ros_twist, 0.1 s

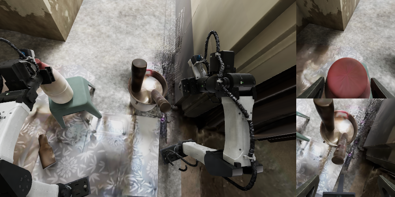R 272 -347 644, 46 -1 -89, 0 -100 1, 94. L 550 267 552, 84 -4 -54, -9 -100 -5, 73. Camera 82 -6 1149, 31 -25 -91, -31 -94 15

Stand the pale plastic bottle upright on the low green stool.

right_twist: {linear: {x: 0.000, y: 0.000, z: 0.000}, angular: {x: 0.00, y: 0.00, z: 0.00}}
right_gripper: {position: 0.094}
left_twist: {linear: {x: 0.000, y: 0.000, z: 0.000}, angular: {x: 0.00, y: 0.00, z: 0.00}}
left_gripper: {position: 0.032}
